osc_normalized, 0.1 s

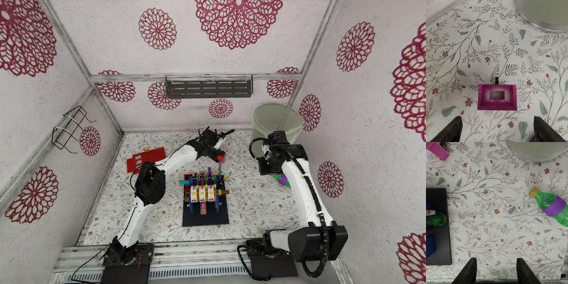R 270 -302 235, 32 0 -95, 1 -100 0, 43. L 463 -103 118, 44 -46 -77, -72 -70 0, 72. Camera -116 -46 884, 65 -3 -76, -4 -100 0

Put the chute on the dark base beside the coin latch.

[0.000, 0.000, 0.000, 0.000, 0.000, 0.000, 0.09, 0.011, -0.009, -0.027, 0.000, 0.000, 0.000, -0.53]
